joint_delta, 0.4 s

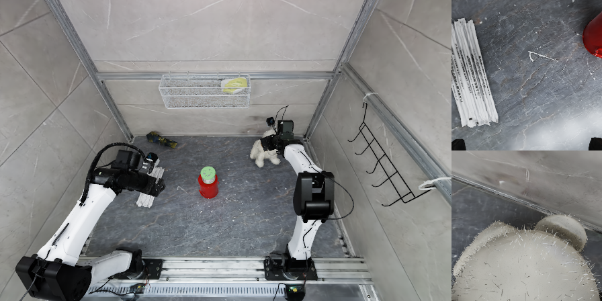R joints 1 110 89 -18 -3 -19, 550 -289 186, 77 6 -64, 26 -94 23, 93. L joints -8 67 66 -62 5 10, 272 249 209, 43 -16 -89, -34 -94 0, 94. Camera -121 -57 886, 65 1 -76, 0 -100 -1

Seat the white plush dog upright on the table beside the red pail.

R500503498506503504497 L500500500500500500501
